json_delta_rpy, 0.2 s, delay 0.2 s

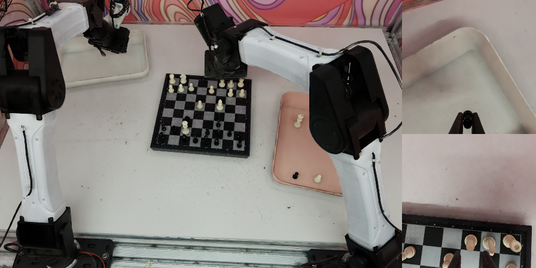R 463 -21 82, 52 3 -85, 2 -100 -2, 20. L 569 273 65, 51 -15 -85, -30 -95 -1, 7. Camera -126 1 708, 53 4 -85, 5 -100 -1

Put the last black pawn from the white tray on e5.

{"right": {"position": {"x": -14.6, "y": -22.4, "z": -0.5}, "rotation": {"roll": -0.1, "pitch": -1.0, "yaw": 1.4}, "grip": 0.21}, "left": {"position": {"x": -19.8, "y": -20.5, "z": 2.5}, "rotation": {"roll": -0.7, "pitch": 0.4, "yaw": 3.1}, "grip": 0.00}}
